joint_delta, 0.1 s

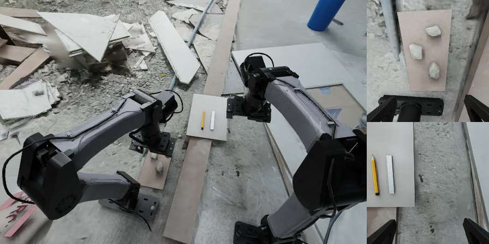R joints 24 96 86 -63 6 16, 343 -93 155, 29 3 -96, 12 -99 0, 92. L joints -20 66 51 -76 0 -23, 155 178 99, -1 1 -100, 6 -100 -1, 91. Camera -128 -5 709, 57 16 -80, 27 -96 -1

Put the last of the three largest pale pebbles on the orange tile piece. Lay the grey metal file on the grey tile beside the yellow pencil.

R501504503500503505501 L500500500500500500501
